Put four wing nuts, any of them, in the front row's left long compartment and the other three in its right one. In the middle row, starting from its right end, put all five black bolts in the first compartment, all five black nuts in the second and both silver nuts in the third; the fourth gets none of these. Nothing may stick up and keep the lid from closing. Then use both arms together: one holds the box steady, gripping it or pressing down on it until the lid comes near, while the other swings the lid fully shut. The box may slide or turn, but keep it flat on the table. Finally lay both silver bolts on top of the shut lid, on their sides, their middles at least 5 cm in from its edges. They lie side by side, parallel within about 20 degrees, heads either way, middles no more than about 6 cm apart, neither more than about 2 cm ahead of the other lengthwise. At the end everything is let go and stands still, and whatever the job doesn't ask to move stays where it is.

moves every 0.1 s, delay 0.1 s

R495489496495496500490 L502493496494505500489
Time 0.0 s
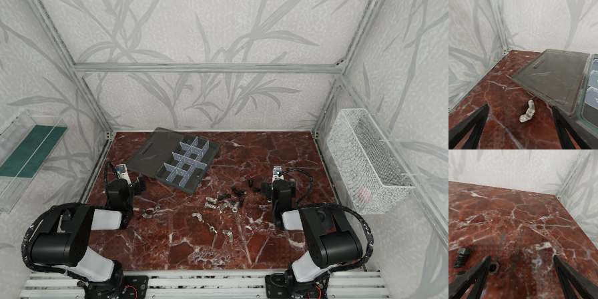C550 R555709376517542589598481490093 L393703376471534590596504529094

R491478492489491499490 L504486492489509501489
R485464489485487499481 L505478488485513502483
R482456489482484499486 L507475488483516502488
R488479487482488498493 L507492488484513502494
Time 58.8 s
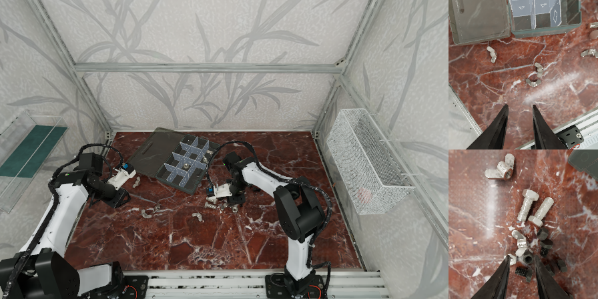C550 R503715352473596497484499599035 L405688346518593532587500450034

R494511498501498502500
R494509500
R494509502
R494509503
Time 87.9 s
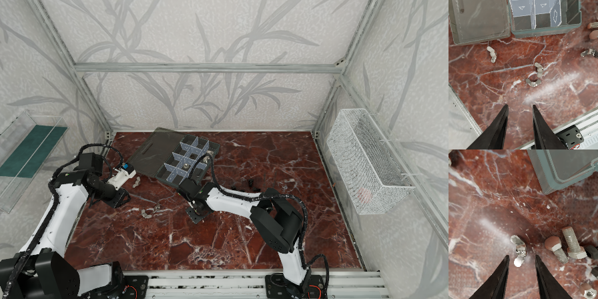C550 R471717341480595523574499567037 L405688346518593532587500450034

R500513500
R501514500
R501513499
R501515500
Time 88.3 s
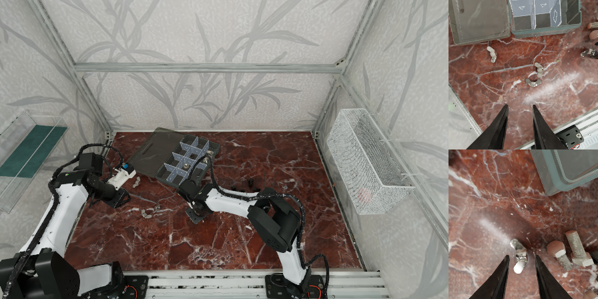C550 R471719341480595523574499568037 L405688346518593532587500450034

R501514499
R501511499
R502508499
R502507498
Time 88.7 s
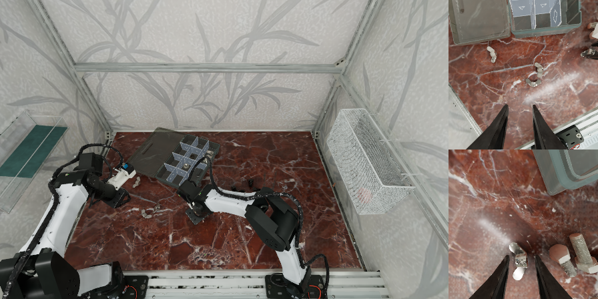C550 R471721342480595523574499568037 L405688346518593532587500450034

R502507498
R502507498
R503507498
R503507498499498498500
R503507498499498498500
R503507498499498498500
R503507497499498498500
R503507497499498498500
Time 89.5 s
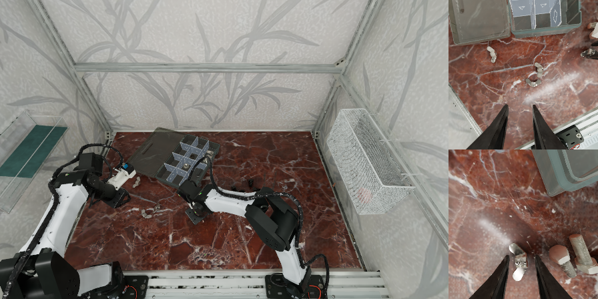C550 R470721342480595523573499568037 L405688346518593532587500450034

R502506498
R502506498
R502505498
R502505498
R502505498
R502505498
R502505498
R502505499
R501504499
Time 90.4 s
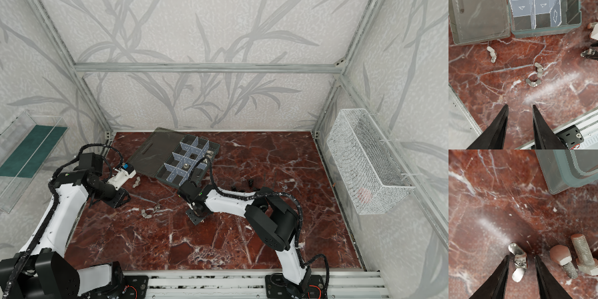C550 R471722341480596522573499568037 L405688346518593532587500450034

R501503499
hold
R500501499500500500463
R500500500500500500463
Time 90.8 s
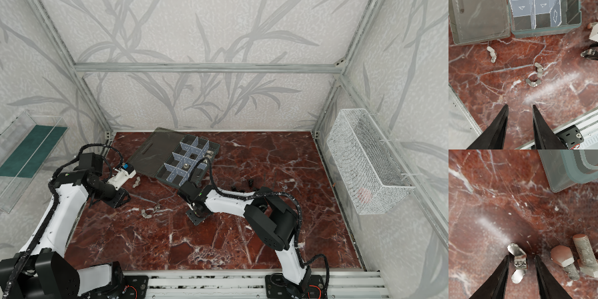C550 R471723341481596522573499569020 L405688346518593532587500450034

R500500500500500499481
R500500500500500499481
R500500500500500499481
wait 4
R503489499501500499490
R506477498502501499490
R507463497505501502490
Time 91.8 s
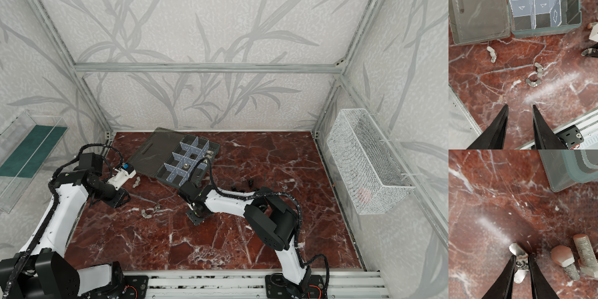C550 R472723341482596521573499569020 L405688346518593532587500450034

R506448498509501506490
R503438500512500510490
R499437504513499512490
R495443506513498512490
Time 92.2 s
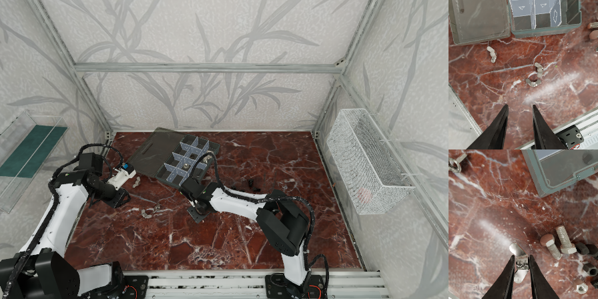C550 R473709342475593528573499568020 L405688346518593532587500450034

R492448508513497511490
R492456507512497510490
R487457519513498512490
R481456531515498515490
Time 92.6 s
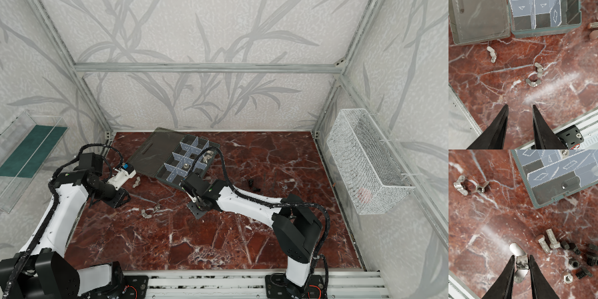C550 R472701343469589533571498570020 L405688346518593532587500450034

R477454540517498518490
R478455539516499517490
R477461542516499518490
R475468545517499519490
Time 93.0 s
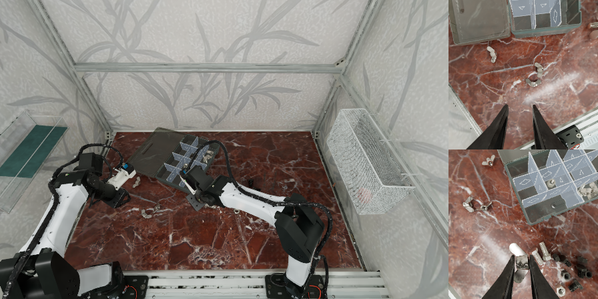C550 R469695352461582542571498570020 L405688346518593532587500450034

R474473550518499520490
R474483551518499520490
R474489549518499519490
R477492540516499517490
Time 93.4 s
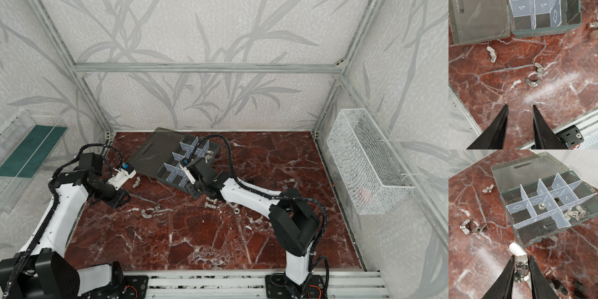C550 R464695366452570552572499569020 L405688346518593532587500450034

R480502529514499514490 L495505512499496502500
R482509521512499512490 L490509524498492503500
R484508516510499510490 L487510528499490504500
R486508515508499508490 L487512536498489504500
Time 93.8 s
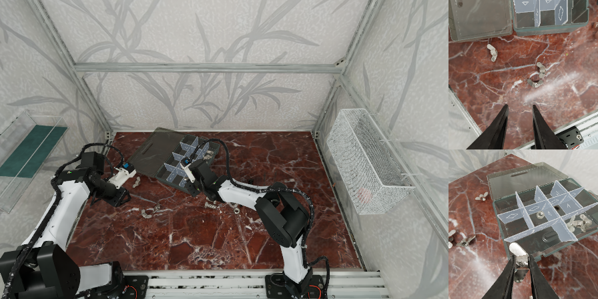C550 R461705372448565556572498569020 L403692349516595528589499454034

R487504515507499508490 L488513539497489504500
R488499513507499508490 L490512537497491504500
R489500512506500507490 L489515537496490504505
R490500510505500506490 L489515538495490505505
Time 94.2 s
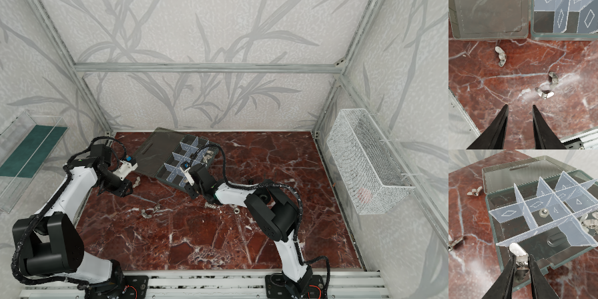C550 R459712374448564556572498569020 L400697359511597523592498462035

R491496509505500506490 L491511532497492504500
R493495507504500505514 L492514531496492504500
R495495505503500504506 L493515528495492503500
R505491497499498500500 L493517532494492503500
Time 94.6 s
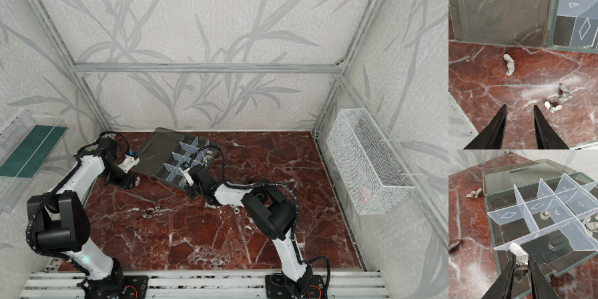C550 R458712376446561558572498569029 L398702369507598520595500468038

R514489488495497496500 L494521529493493503500
R527483483494497495500 L495520520494494503500
R539478480493498494500 L497516513495495502500
R545475479494498495500 L498514510497496502500
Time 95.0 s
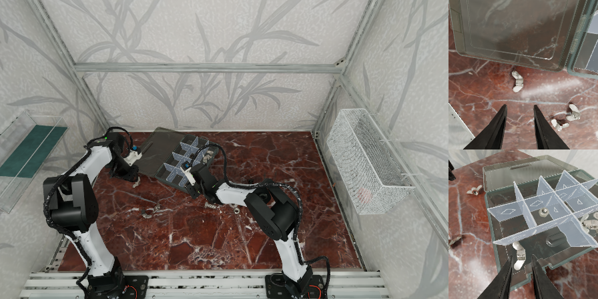C550 R463710373448566554571498571026 L396709378505599515596499473038

R533479485496498497500 L498509507498497502500
R530480485497498498505 L499509505498498502500
R530480483497497499505 L499509505
R538479480497497498500 L499511506
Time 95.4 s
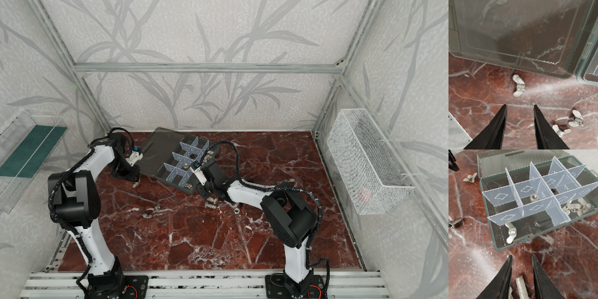C550 R475709368452573549570499571030 L396711379504599513597499475038

R530476486 L499510506
R529476486499497500500 L499507504
R531479484498497499500 L500505503
R539482480496497498500 L500504502
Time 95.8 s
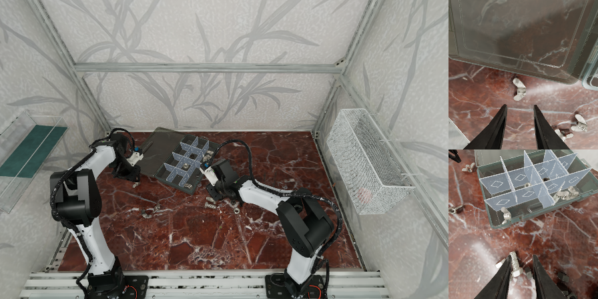C550 R486705365455577546570499571031 L396712380504599513597499475038

R530482483498497499500 L500504501
R530482482497497499500 L500504501
R531484480496496498500 L500504501
R539485478495496497500 L499504501
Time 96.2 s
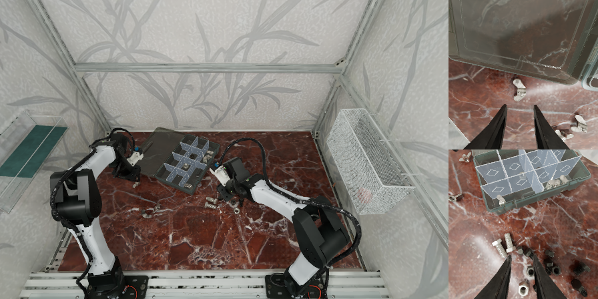C550 R497701361457580542570500572031 L396712380504599514597500475038

R530486482497497498500 L499504501
R529486480497496498500 L500504501
R531487478496495498500 L499504501
R538486476495496497500 L499504501
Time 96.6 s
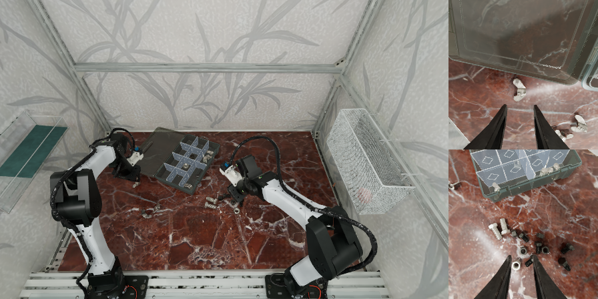C550 R508698358461584538569500572031 L396712380504599514597500475038

R528487480497496499500 L499504501
R527488478497495499500 L499504501
R530488478496495498500 L499504501
R537486477495496497500 L500504501
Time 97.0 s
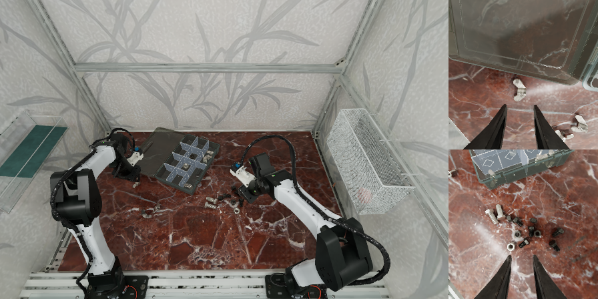C550 R519695354464587534569500572031 L396713380503599513597500475038

R526487480497496499500 L500502501
R524483483498496500500
R527479486500496500500 L500499502
R535475487500497499500
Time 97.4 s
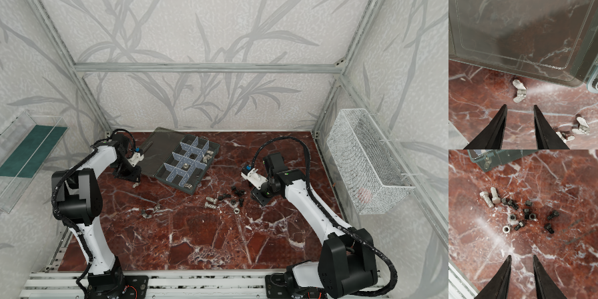C550 R530694350467590529569502572031 L396714380503599512597500476038

R537474488501498499500
R536475487501497499500
R536478486501497499500
R522482487501496500500
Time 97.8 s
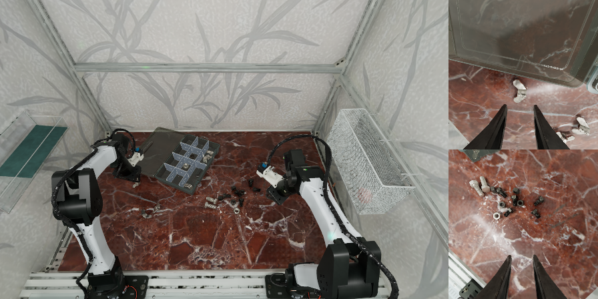C550 R545689348472591529572500570031 L396714380503599513597500476038

R518485488501496500500
R516487489501497501500
R518487490502498501500
R517487492502499500500
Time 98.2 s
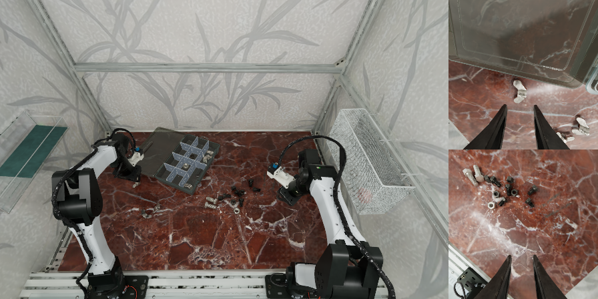C550 R553688346474592528572500569031 L396714380503599513597500476038

R509488493503498501500
R505491494503498501500
R504494494502498501500
R503496494502498502500
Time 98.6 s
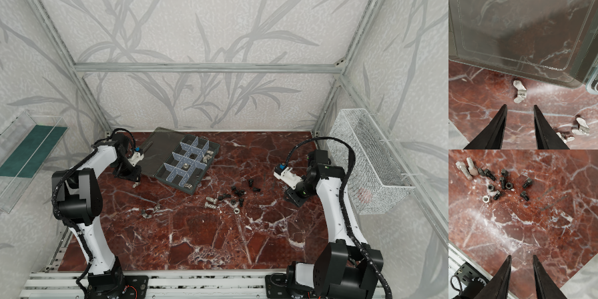C550 R557688345475593527572499569031 L396714380503599513597500476038

R503497494
R502499494501499502500
R501501493
R499502493
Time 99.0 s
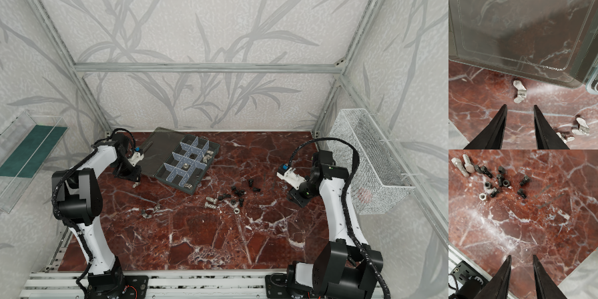C550 R560688345476593528572498569031 L396714380503599513597500476038

R498502493
R496500494
R495499495
R494499495
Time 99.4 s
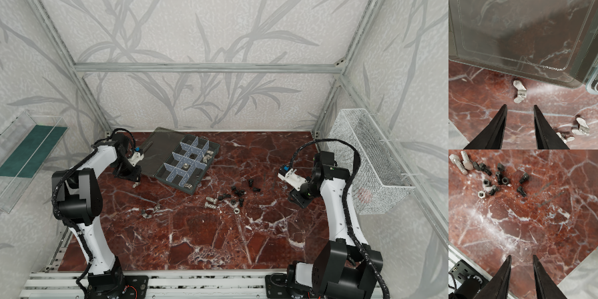C550 R561688345476593528572498569031 L396714380503599513597500476038

R494499495
R495499495
R495499495
R494499495
R494499495
R494499495
R495499495
R495499495
R495498496
R496498496
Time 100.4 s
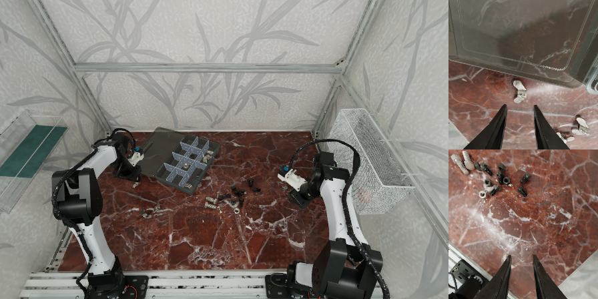C550 R560689344475593527572499569031 L396714380503599513597500476038

R496498496
R496498496
R496497496
R497497496
R496497496
R497497496
R496497496
R497497496
R497497496
R496497496
R496497496
R496497496 L500503500
R496497496 L501506501500501499500
R496497497 L501507501
R497497497 L501509501
R498499498 L501510502
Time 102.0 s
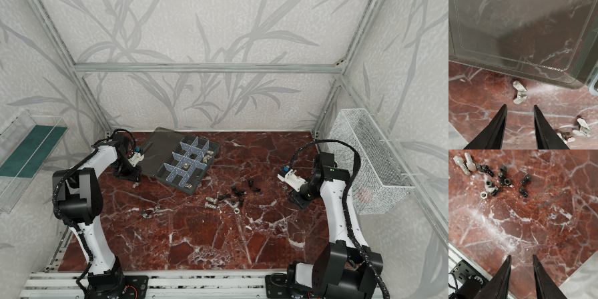C550 R560688344474592528572499570031 L396715380503599512597500476038

R498500498 L502509502
R499500498 L502512501500502499500
R499500498 L502513500
R499500498 L502513499
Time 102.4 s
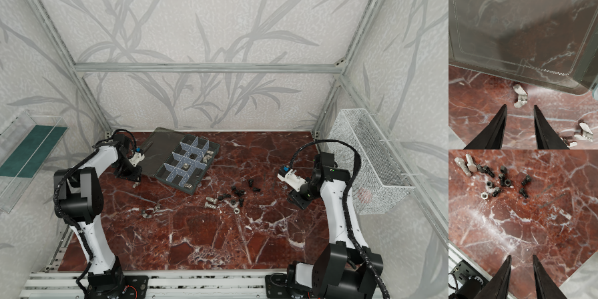C550 R560688344474592529572499570031 L396716382503599513597501476038

R499500498 L503513498
R499500498 L503514498
R499501498 L503513498
R499500498 L502514498
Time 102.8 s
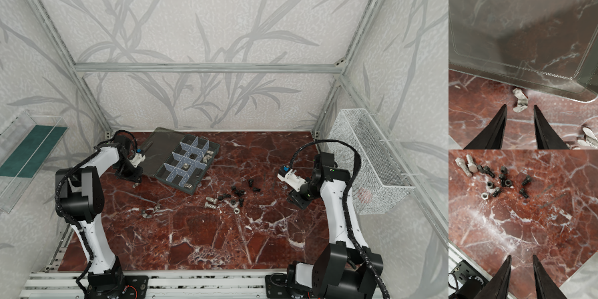C550 R559688344474592528572499570031 L396718382503599513597500476038

L502515498
L502513498
L502514498
L502514498
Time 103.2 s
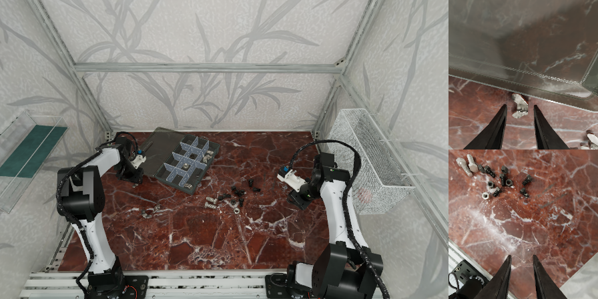C550 R559688343473592528572499570031 L396721382503599513597500476038

L502513497
L502514497
L502514497
L502513497
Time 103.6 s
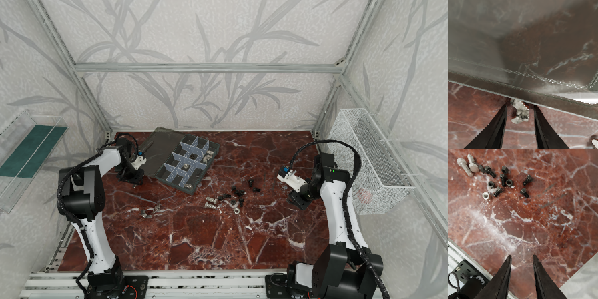C550 R559688343473592528572499570031 L396723382503599513597500476038

L500500500500500500500
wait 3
L500500500500500500462
L500501500500500500462
L500501500500500500482
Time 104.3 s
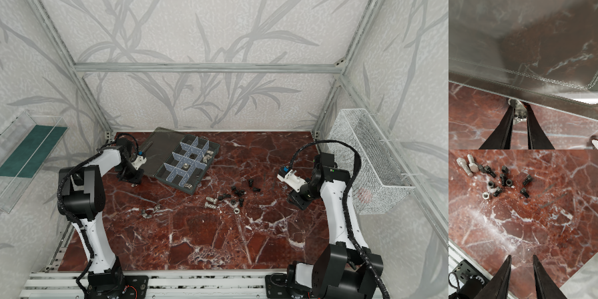C550 R559688343473592528572500570031 L396722382503599513597500476019

L500501499500500500482
L500501499500500500482
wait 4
L500489488495501500490
L500477477491502500490
L498455480493502502490
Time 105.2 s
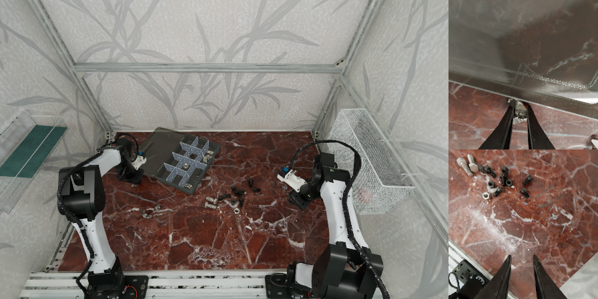C550 R559688343473592528572500570031 L396722380503600509597499476019

L496435490498501504490
L510427502505500504490
L525428507508499504490
L540452502505500503490
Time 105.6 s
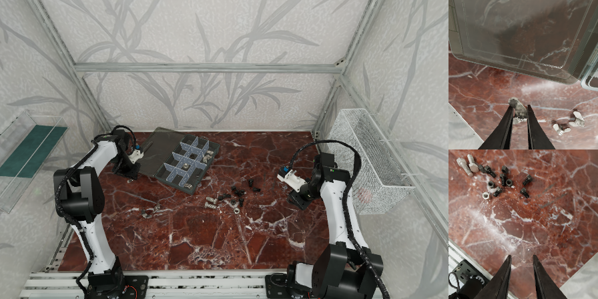C550 R559688343473592528572500570031 L398705382499599511597503475019

L545473498501500503490
L542487496499499503490
L524490497499498502490
L523492500500498502490
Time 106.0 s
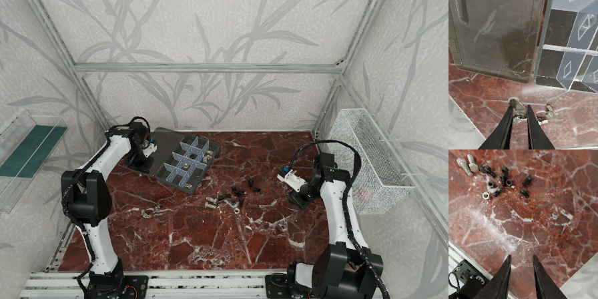C550 R559688343473592528572500570031 L415699382498599512595505470019

L527496501499498503490
L535498502499499503490
L528499501
L527498500499500502490
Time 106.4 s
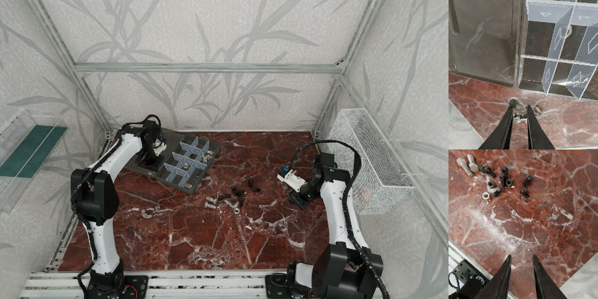C550 R559688343473592528572500570031 L426699383497599512594507468019

L527497500499499503490
L533497503499499504490
L541498501499501504490
L542499499498501504490
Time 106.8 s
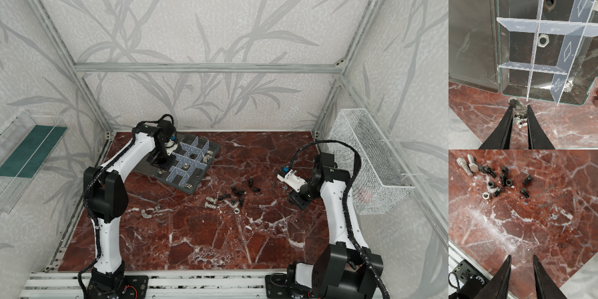C550 R559688343473592528572500570031 L437699385495599513594509466019

L537498498498500504490
L533498504501500503490
L531498509504500502490
L532499514506501500490
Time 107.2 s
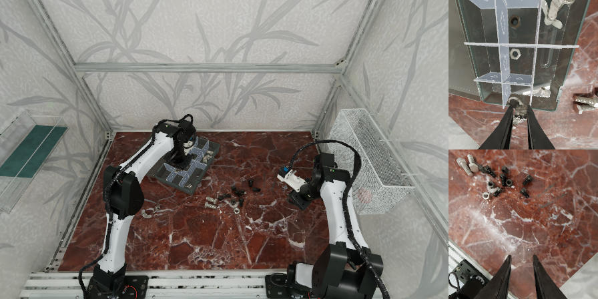C550 R559688343473592528572500570031 L452699387494599514592511462019

L523499513505501500490
L521509513504501500490
L520518514504500500490
L519521515504500500490
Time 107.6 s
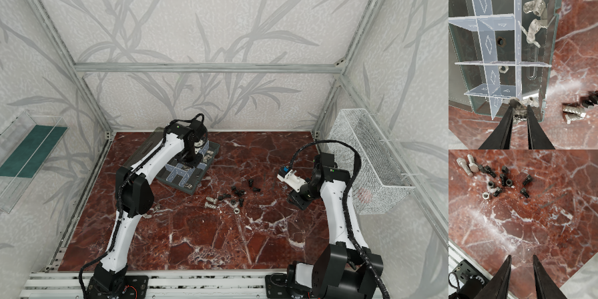C550 R559688343473592528572500570031 L460702391496598518591512460019

L513527511503500501490
L504528507502500501490
L496525504501500502490
L493524501500499502490
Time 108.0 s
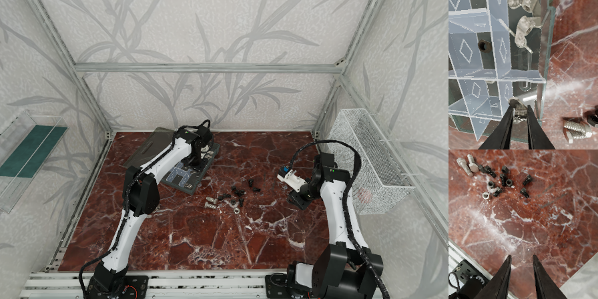C550 R559688343473592528572500570031 L463712391494598516590512459019

L495511504502500501514
L497503505502500500506
L498497506
L497496505
